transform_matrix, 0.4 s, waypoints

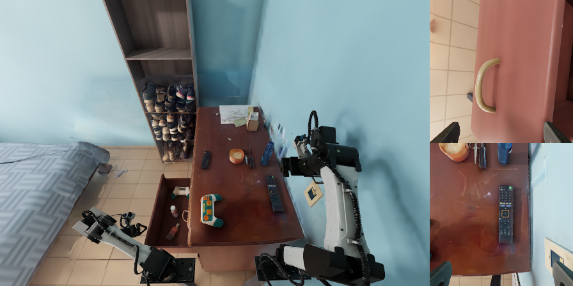R 270 -274 305, 45 1 -89, -3 -100 -2, 94. L 232 497 -260, 39 -51 -77, 7 -82 57, 78. Camera -96 43 839, 70 -1 -72, -2 -100 0
right matrix: 0.892 -0.028 0.451 0.270 -0.034 -0.999 0.006 -0.274 0.451 -0.021 -0.892 0.305; gripper: 0.094
left matrix: 0.916 0.074 0.394 0.232 0.283 -0.815 -0.506 0.497 0.284 0.575 -0.767 -0.260; gripper: 0.078

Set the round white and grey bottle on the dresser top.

right matrix: 0.892 -0.028 0.451 0.270 -0.035 -0.999 0.006 -0.274 0.451 -0.021 -0.892 0.305
left matrix: 0.912 0.113 0.395 0.290 0.232 -0.935 -0.268 0.473 0.340 0.336 -0.879 -0.205; gripper: 0.080
